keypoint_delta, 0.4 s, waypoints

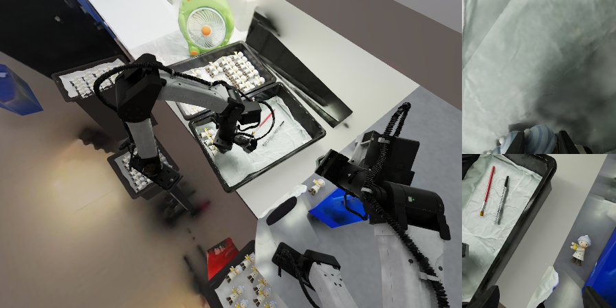R 272 495 206, 2 81 59, 86 29 -43, 70. L -25 675 362, -11 99 -9, -30 -12 -95, 28. Camera 721, 0 90 45, 100 0 0

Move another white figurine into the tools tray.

R500500500504501498496499502 L479395544510503512501499487
